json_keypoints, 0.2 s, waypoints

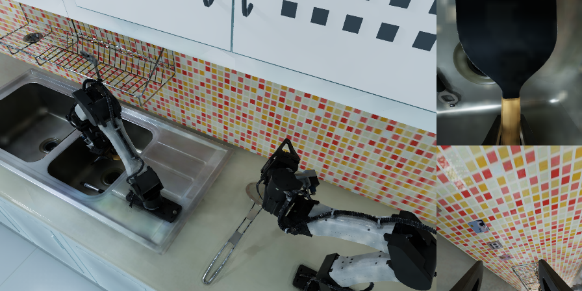R 188 -50 297, 97 26 4, -4 31 -95, 59. L 131 627 -64, 12 -20 -97, 99 2 12, 18. Camera -441 -187 994, 59 32 -74, 48 -88 0
{"right": {"points": [71.9, -81.0, 292.2, 189.4, -62.3, 334.8, 186.0, -37.6, 259.6]}, "left": {"points": [116.0, 652.0, 52.6, 149.2, 627.9, -61.8, 111.8, 627.0, -66.2]}}

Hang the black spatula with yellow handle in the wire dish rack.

{"right": {"points": [71.9, -81.0, 292.2, 189.4, -62.5, 335.3, 186.0, -37.4, 259.4]}, "left": {"points": [115.9, 652.4, 55.9, 140.3, 628.2, -59.5, 120.4, 627.7, -61.9]}}
